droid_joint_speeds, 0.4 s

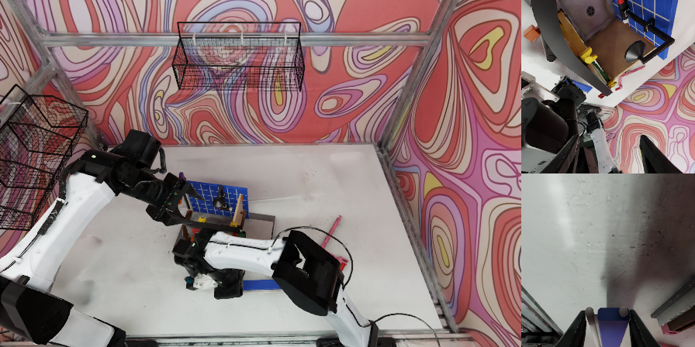R joints 67 121 92 -75 6 -24, 156 1 46, 1 -26 -97, 100 2 0, 37. L joints -20 88 94 -76 35 -74, 268 101 270, 6 -63 -77, 73 -50 47, 54. Camera -120 -59 872, 64 -1 -77, -1 -100 0

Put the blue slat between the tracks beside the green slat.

[-0.01, -0.01, 0.01, -0.02, 0.00, -0.01, 1.00, 0.00, 0.00, 0.00, 0.00, 0.00, 0.00, 0.37]
